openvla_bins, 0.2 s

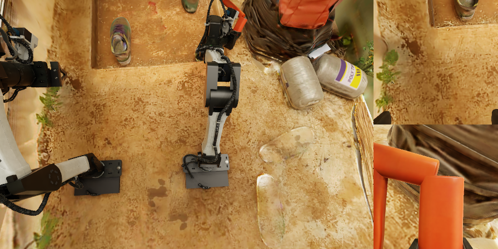R 217 -409 850, 72 -51 48, 70 58 -43, 36. L -425 -152 584, -5 -24 97, 100 -3 4, 94. Camera 853, 3 -25 -97

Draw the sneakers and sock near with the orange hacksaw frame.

121 108 132 136 139 136 0 128 128 128 128 128 128 255
